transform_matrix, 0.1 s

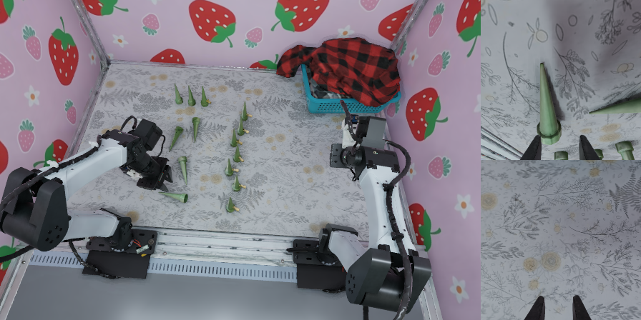R 259 -327 156, 56 0 -83, -1 -100 0, 22. L 169 194 59, -3 -31 -95, 97 -22 5, 30. Camera -186 -38 876, 49 1 -87, 6 -100 2
right matrix: 0.829 -0.005 0.560 0.259 -0.004 -1.000 -0.005 -0.327 0.560 0.002 -0.829 0.156; gripper: 0.022
left matrix: 0.228 0.973 -0.025 0.169 0.923 -0.225 -0.312 0.194 -0.309 0.048 -0.950 0.059; gripper: 0.030

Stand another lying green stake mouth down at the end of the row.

right matrix: 0.828 -0.006 0.560 0.259 -0.004 -1.000 -0.005 -0.327 0.560 0.002 -0.828 0.155; gripper: 0.023
left matrix: 0.189 0.980 -0.065 0.158 0.928 -0.200 -0.315 0.196 -0.322 -0.001 -0.947 0.062
